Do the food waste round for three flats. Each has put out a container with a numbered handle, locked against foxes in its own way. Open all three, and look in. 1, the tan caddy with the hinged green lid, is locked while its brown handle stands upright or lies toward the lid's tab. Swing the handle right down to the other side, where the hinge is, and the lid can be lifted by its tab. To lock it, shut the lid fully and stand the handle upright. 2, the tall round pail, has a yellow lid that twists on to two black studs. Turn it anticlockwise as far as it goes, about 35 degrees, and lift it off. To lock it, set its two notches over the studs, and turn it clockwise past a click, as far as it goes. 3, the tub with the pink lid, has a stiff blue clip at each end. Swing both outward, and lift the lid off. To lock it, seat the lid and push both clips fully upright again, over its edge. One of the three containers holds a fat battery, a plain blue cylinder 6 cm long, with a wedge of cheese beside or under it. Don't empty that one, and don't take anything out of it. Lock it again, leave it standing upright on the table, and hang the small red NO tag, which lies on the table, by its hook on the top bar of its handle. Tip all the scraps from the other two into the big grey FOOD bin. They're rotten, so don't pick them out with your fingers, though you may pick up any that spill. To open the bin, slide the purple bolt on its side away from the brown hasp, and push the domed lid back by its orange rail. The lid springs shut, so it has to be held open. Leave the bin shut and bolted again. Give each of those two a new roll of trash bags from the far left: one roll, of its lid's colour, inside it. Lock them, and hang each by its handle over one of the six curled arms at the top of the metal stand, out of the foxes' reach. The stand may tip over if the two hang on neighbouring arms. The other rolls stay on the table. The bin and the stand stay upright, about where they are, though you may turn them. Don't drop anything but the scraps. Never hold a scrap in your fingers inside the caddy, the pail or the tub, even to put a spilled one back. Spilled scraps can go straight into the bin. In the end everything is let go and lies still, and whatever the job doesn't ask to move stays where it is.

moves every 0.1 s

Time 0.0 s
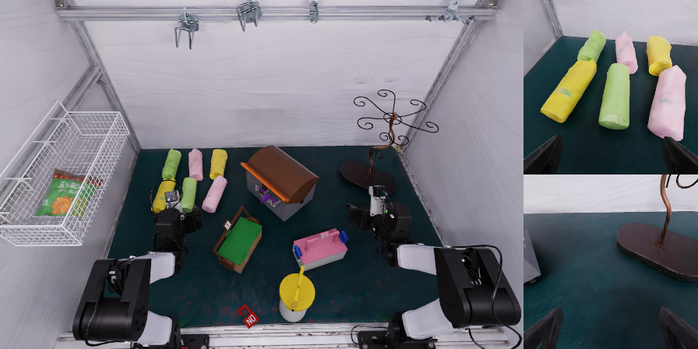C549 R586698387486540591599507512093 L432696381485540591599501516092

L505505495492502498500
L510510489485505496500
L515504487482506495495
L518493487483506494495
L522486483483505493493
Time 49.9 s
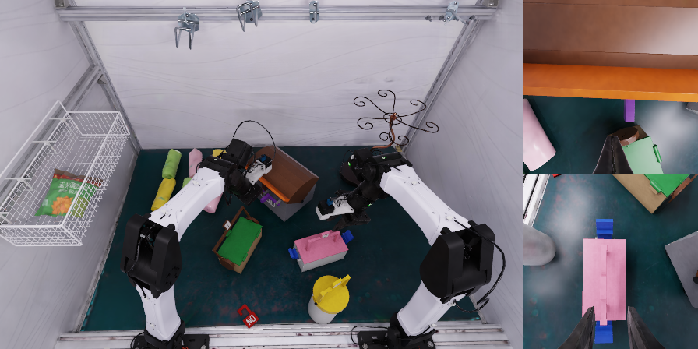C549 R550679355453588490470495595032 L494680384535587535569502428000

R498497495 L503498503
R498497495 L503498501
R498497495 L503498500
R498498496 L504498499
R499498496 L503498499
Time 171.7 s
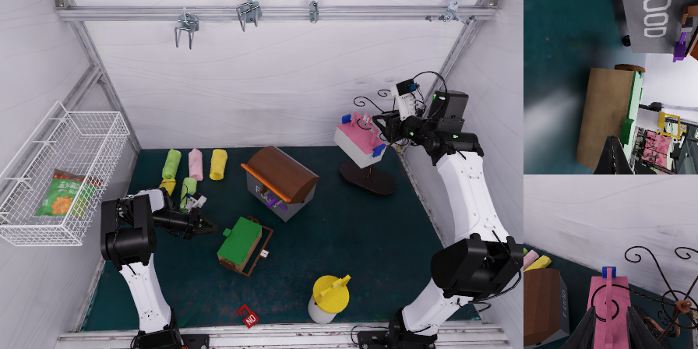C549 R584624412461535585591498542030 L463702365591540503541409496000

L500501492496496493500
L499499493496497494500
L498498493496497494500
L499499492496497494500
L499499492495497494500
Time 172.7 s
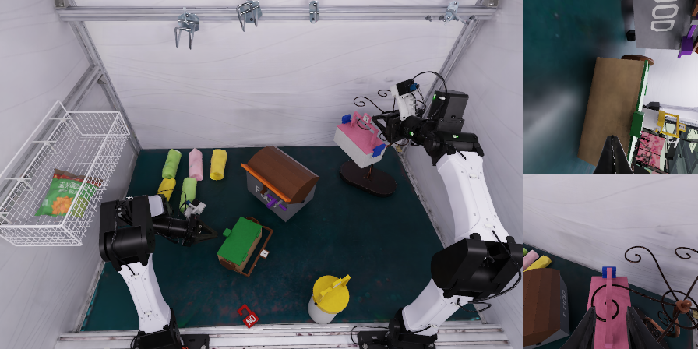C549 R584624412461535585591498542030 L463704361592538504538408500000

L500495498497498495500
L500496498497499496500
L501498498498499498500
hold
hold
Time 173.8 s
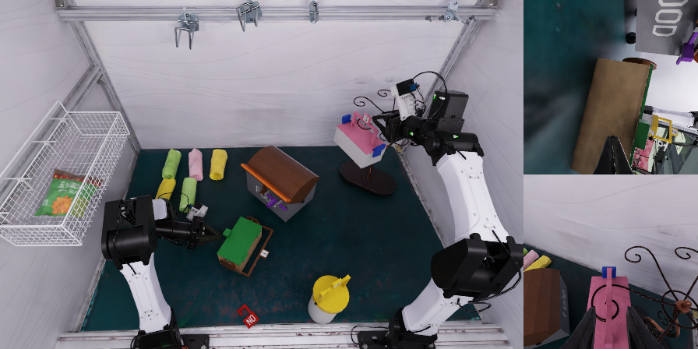C549 R584624412461535585591498542030 L467707361594534505534406507000

L520500506504500501500
L517495503503501501500
L511483501
L506473500503501500500
L504467503504500500500
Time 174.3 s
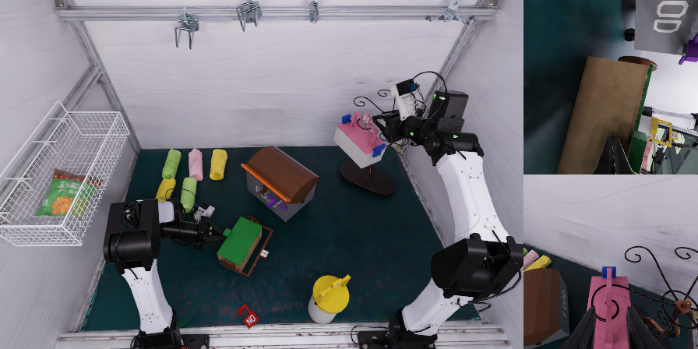C549 R584624412461535585591498542030 L472705360594535504535406508000

L505465503504500500500
L509465503503500500500
L512464501
L515465500
L516466500503500500500
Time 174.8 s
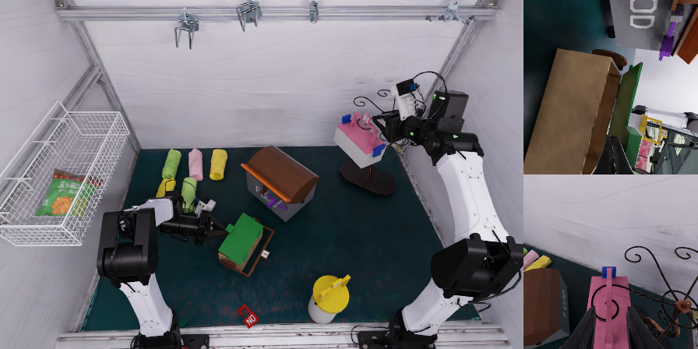C549 R584624412461535585591498542030 L474695359593535504535407508000

L515469499503500500500
L515473500504500500500
L514478499505500499500
L514482499505500499500
L513484498506501500500
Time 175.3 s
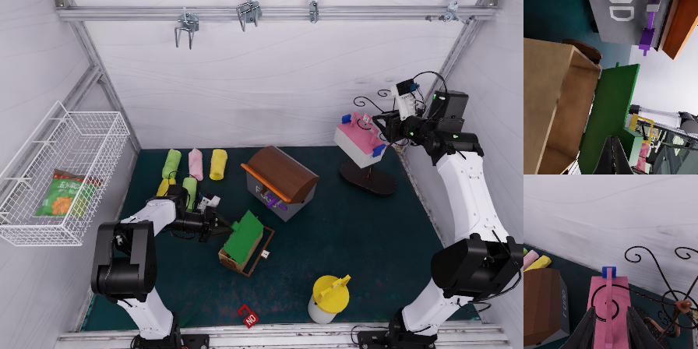C549 R584624412461535585591498542030 L479687357593536505535407509000

L513484497507502500500
L509487499507501500500
L506490500506501500500
L504493502506501500500
L503493503506501500500
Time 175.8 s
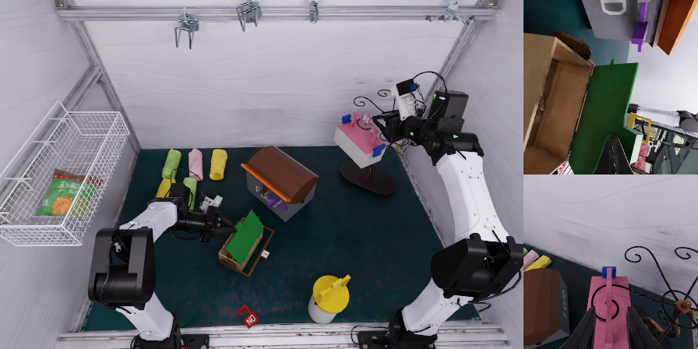C549 R584624412461535585591498542030 L481685356593535504535407508000

L497498502506502500500
L492503501506503500500
L486501499504503500500
L483497499502503499500
L481489498
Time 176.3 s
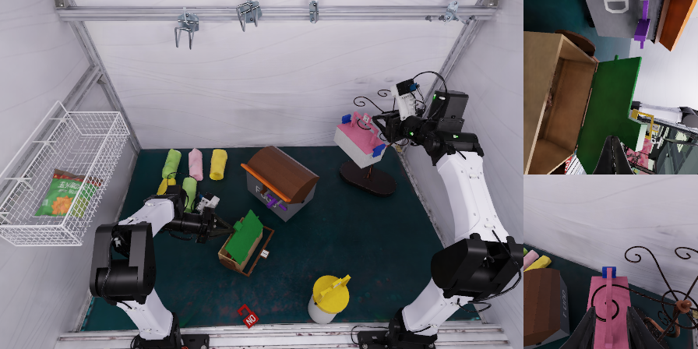C549 R584624412461535585591498542030 L477686355594535503535407505000

L481484497
L481484497
L482486498
L486491500500501500500
L490495502500500500500
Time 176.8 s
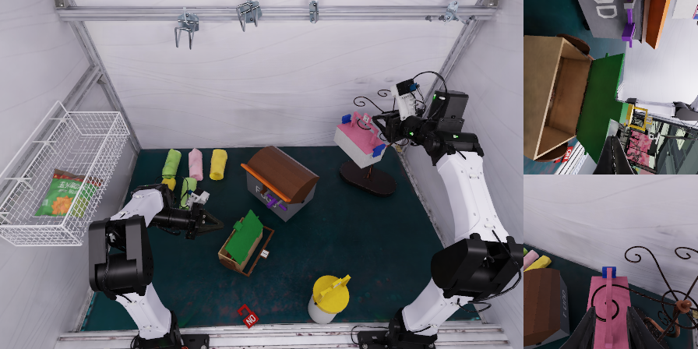C549 R584624412461535585591498542030 L471680356594534504534406503000

L492497504
L492498507501499501500
L493499507
L495500504
L497501503
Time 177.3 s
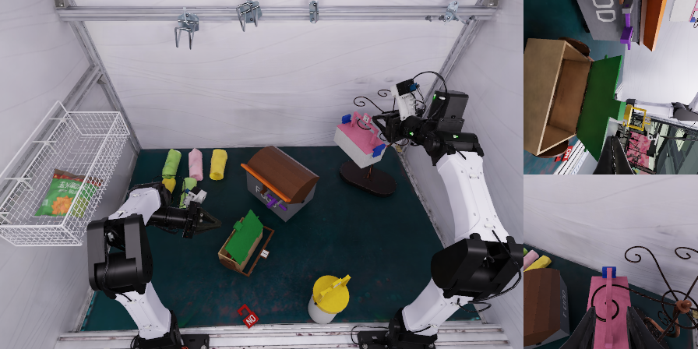C549 R584624412461535585591498542030 L469679356594534505534406504000

L497501503
L497501503
L497501503
L498501503
L498501502
L499502501
hold
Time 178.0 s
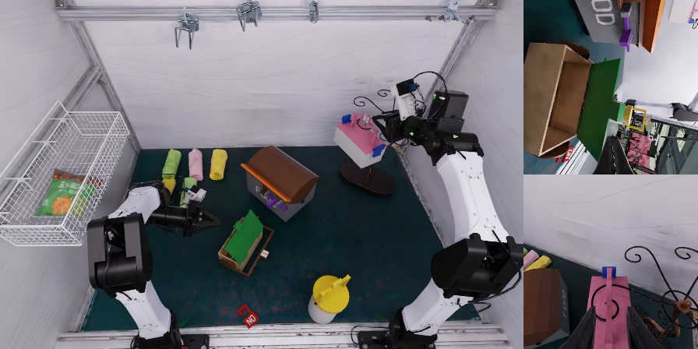C549 R584624412461535585591498542030 L469679357594534505534406503000

hold
hold
hold
hold
hold
R486498494495503504500 L501506500500505507514
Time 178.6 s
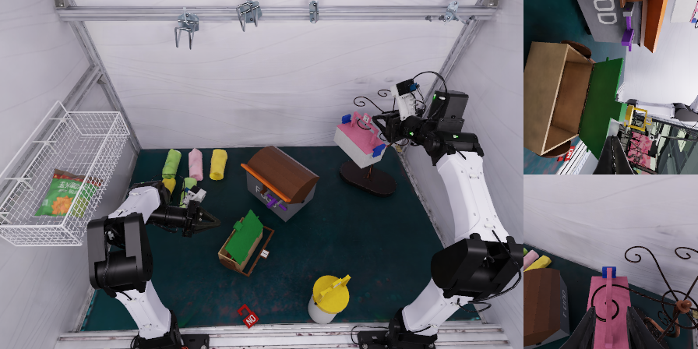C549 R584624412461535585591498542030 L469680357594535505534406503000

R473497488489507508500 L501513500500509513507
R476496487489508508500 L502512500500509512500
R470490484490509509492 L503512498499509512500
R473487483491512509492 L504512497499509512505
R469484480491514510495 L504511499500510513505
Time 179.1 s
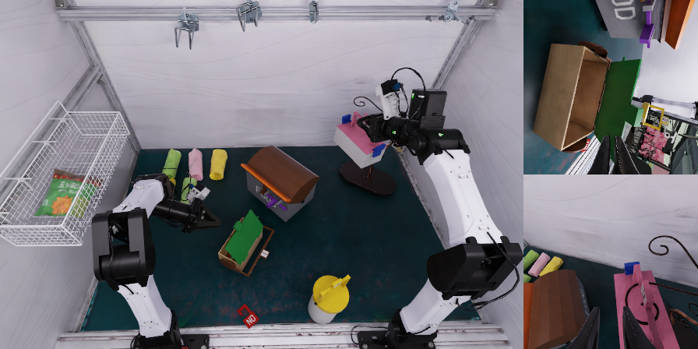C549 R571626409462543582593512536023 L468683359588548496548412498007

R476482481494512508500 L504509499500508510500
R477482480496513509495 L503510500500509511506
R477482479497515510495 L503512501500510513506
R475482479497516511500 L504512502501511514500
R470488477497515512495 L505512502502512514506
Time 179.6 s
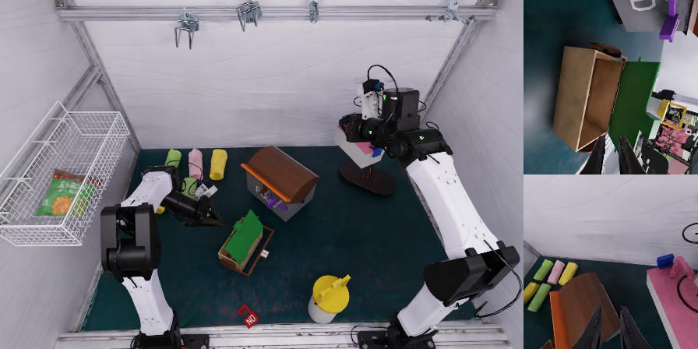C549 R557623404465545582593523527018 L469687361580559489559420492014

R472495478496517513495 L504512502502512515506
R476500480496518513500 L503512503502511514500
R476502482497518513500 L503512503502511515507
R476503484499518514500 L502512504502511515507
R477502485501518514500 L502512504502511514500
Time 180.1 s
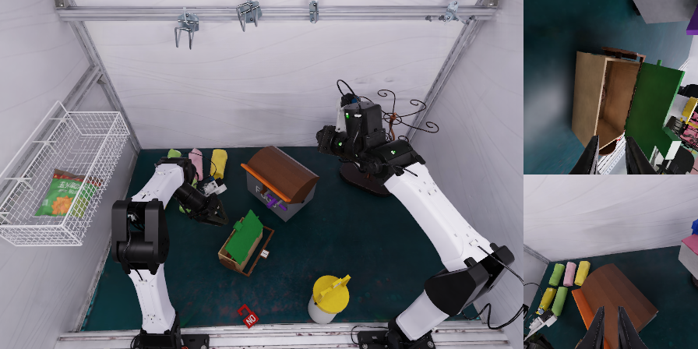C549 R539629395470548582592538511014 L471690364565574481570432479026

R479503484502518515494 L503511504503510513500
R480503485503517515494 L503511503503510513500
R481504484504517515500 L503509504503510513500
R483506485504516515495 L504508505503509511500
R484509484505515515495 L504508505503508510500
